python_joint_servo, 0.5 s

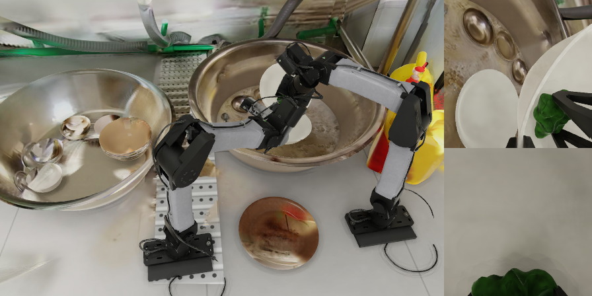R joints 38 98 97 -59 20 67, 364 -92 230, 56 2 -83, -45 -83 -33, 53. L joints -63 93 67 -8 -42 -89, 309 -34 221, 88 -23 -41, 24 -53 81, 6. Camera -436 254 944, 65 -11 -75, -16 -99 0
right.servo_j([0.662, 1.716, 1.685, -1.021, 0.347, 1.163])
right.gripper.move(0.053)
left.servo_j([-1.100, 1.625, 1.166, -0.131, -0.737, -1.548])
left.gripper.move(0.006)

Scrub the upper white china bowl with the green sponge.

right.servo_j([0.719, 1.849, 1.863, -0.997, 0.247, 1.174])
right.gripper.move(0.050)
left.servo_j([-1.100, 1.610, 1.172, -0.100, -0.726, -1.553])
left.gripper.move(0.000)
